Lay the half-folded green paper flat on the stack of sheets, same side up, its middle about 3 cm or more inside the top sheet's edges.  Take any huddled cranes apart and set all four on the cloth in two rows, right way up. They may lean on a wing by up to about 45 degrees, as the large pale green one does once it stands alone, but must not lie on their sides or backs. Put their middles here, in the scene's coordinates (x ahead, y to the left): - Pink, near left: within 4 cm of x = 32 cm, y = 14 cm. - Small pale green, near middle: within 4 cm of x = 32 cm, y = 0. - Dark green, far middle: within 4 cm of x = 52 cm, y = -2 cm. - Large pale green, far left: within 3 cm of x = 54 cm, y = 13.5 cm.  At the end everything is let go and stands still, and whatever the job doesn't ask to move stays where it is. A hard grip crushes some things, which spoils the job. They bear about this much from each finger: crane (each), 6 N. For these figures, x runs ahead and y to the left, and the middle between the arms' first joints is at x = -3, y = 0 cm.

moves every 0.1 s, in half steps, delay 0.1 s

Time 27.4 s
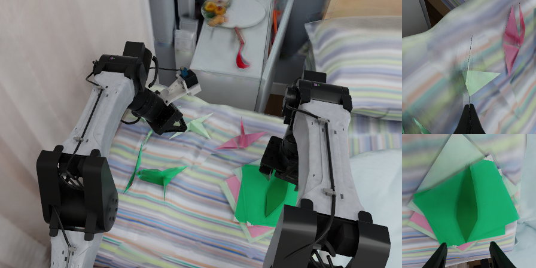C556 R541659326499600500590500457053 L491671367558581506547472416002

L500484511508500499500
L498504501
L500508500
L500492506
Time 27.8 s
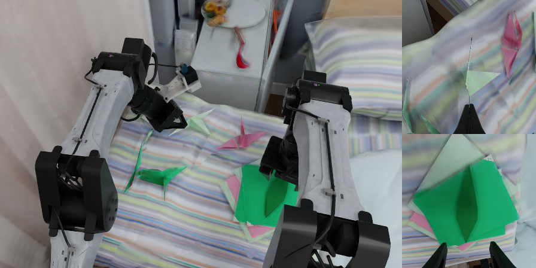C556 R541659326499600500590500457053 L491670368559581507547473416002

L501488508
L500488506
L501490504
L501490502
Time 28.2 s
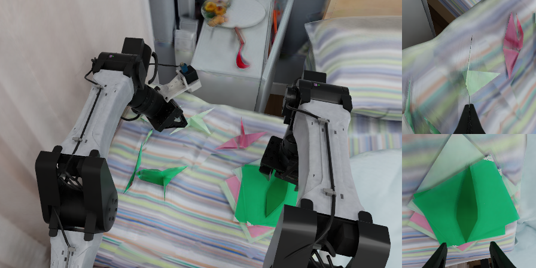C556 R541659326499600500590500457053 L491669369559580509547475415002

L500496500
hold
hold
R483500533517488500478 L500472483
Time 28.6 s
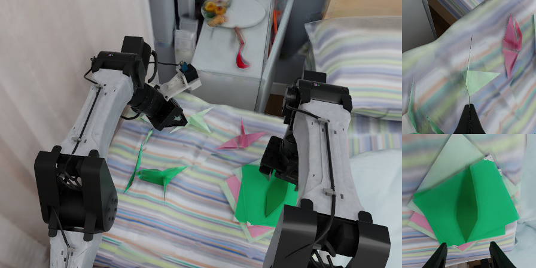C556 R541659326499600500590500457053 L491668369559580509547475415002

R466500567536474499478 L499444466
R451496599553462498488 L501434420
R438480626568454499500 L503434393506498500500
R438464643581450498500 L507460370506498500500
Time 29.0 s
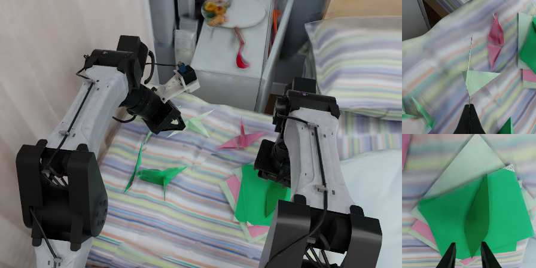C556 R537665331498600507594504466032 L490662359558581506547472416002

R445458649587448498500 L513480381513496499500
R458470637585452498500 L512506383510496498500
R465480628581454498500 L508518379506494500500
R475468598564466498500 L506524379506494500500
